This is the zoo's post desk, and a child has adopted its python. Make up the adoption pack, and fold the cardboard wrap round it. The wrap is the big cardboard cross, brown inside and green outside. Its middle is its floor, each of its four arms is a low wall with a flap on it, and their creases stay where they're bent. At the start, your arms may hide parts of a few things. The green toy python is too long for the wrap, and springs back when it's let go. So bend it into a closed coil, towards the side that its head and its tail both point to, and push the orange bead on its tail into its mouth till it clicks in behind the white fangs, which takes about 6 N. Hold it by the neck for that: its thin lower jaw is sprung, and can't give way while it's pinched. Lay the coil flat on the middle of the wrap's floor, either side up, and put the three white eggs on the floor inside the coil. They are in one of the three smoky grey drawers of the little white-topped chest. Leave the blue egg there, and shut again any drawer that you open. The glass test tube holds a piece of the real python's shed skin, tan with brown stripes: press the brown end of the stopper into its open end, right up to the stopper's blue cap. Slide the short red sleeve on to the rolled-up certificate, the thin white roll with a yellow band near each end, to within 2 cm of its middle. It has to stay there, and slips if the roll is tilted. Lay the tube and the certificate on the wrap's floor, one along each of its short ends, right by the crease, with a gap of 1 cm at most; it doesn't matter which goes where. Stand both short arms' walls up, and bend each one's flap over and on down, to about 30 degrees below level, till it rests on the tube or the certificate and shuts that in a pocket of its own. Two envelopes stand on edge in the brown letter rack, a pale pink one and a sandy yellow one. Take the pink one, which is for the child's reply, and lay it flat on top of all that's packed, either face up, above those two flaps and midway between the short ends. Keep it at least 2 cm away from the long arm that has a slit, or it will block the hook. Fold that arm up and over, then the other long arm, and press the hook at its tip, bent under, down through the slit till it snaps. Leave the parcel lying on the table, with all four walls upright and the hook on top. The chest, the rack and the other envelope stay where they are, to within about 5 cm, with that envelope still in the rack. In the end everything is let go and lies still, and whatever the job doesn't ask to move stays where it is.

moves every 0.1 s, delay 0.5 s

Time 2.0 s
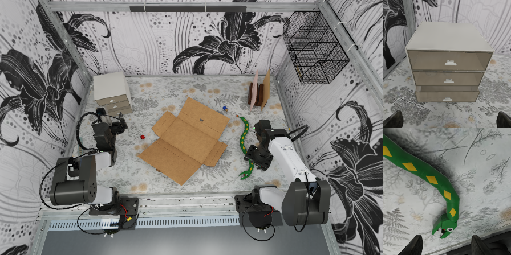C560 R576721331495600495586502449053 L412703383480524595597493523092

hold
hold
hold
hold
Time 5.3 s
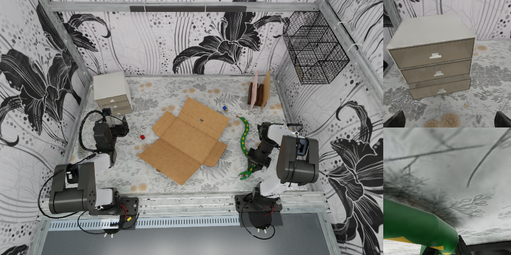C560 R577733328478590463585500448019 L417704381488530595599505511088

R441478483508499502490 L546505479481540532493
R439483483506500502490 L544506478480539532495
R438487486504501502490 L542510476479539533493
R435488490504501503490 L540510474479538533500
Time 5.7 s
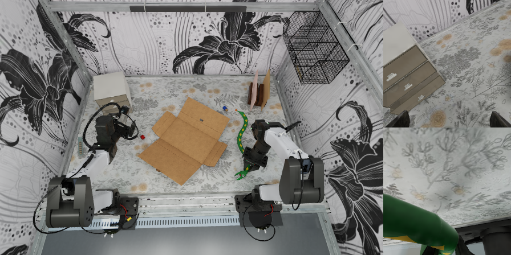C560 R568721325480594472590506456019 L433702379514546588588534468079

R432488492501501503490 L536508474480538533494
R430489491499500503490 L533507473480537534500
R431489490496499503490 L530506473480536534500
R432489488494498503490 L529505472480536535500
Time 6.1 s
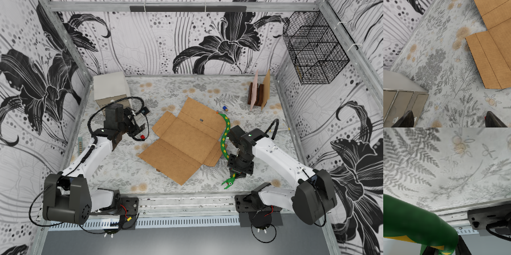C560 R551716314484595473595507470019 L449700377528566570555549432070

R440489489494498502490 L526504472479536535500
R448489489494498502490 L524503471479536536500
R462489493496499502490 L521502473480534534500
R472489496497500502490 L518501472481532533500
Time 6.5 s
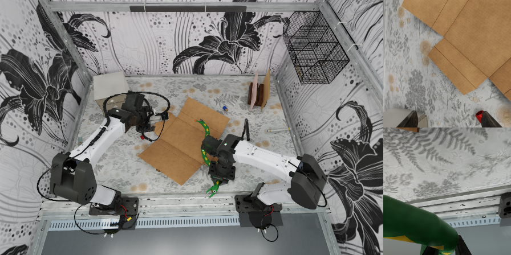C560 R532716307490594468597502478019 L465699375528584545508545411063

R484489499 L508501476485523526500
R490489500 L500501480488516520500
R494489500 L489501482490509514500
R494490500502501502490 L486499487492504510500
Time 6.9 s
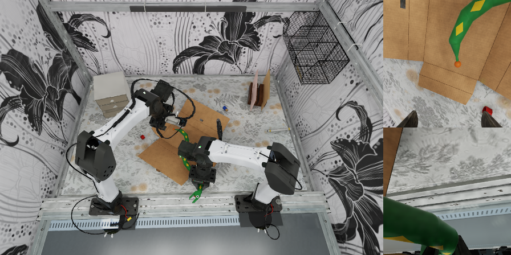C560 R516716302495591459599498483019 L481698373514596524463527411063

R493490501502501503490 L487500488494502507500
R493490501502501503490 L490501490494501505500
R494491502502500503490 L492502492495501504500
R496493501502500503490 L493502492495501504500
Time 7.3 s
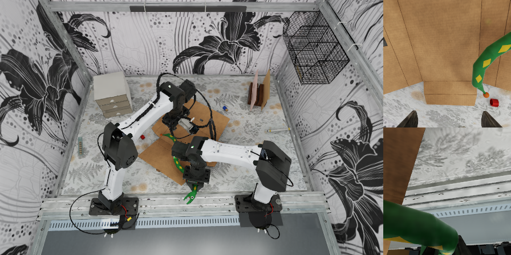C560 R512716301495590456599498484019 L490699370499599514439510422063

R499495501 L494502494496500503500
R500497500 L496501496497500503500
R500497501 L497500497
R500498501
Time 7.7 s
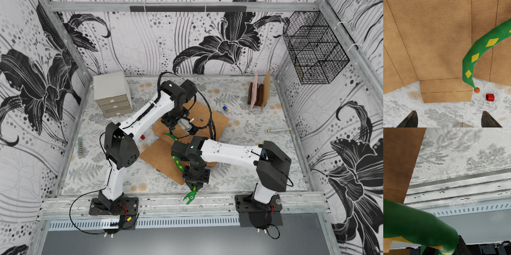C560 R511715300495590456599497483019 L489698369495599511436506423063

hold
hold
hold
hold
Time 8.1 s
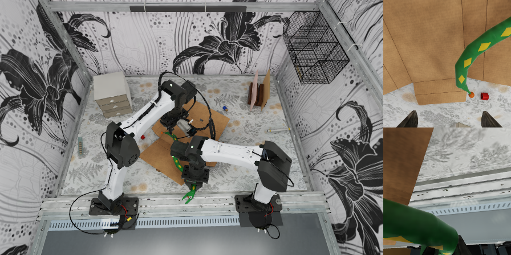C560 R510714301493590457599499483019 L487699367492599507435500424063

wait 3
L498503502505498503500
L496506504510496507500
L492513502516494515500
L491514501523493519500
L494514500522494516492
L495514503520495510492
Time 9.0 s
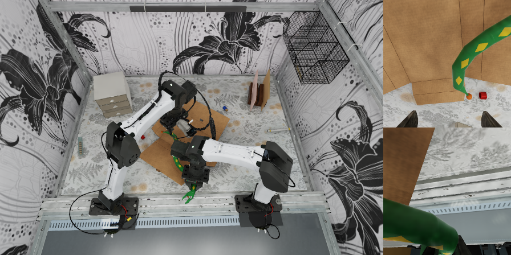C560 R510713301493590457599500483019 L487699367491599507435499424063

L498513507515495503489
L498513509511496500492
L501508508508497497493
L502505506506498497500
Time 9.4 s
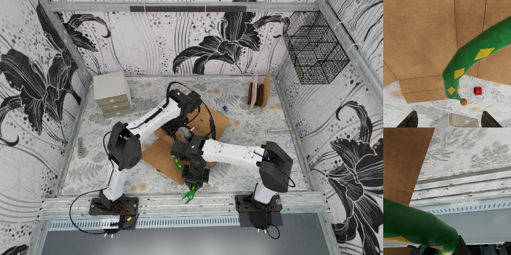C560 R510713301493590457599500483019 L484705366475596513438494422063

L502501504505499497500
L502497503504499498500
L501495502504499498500
L500494501504499498500
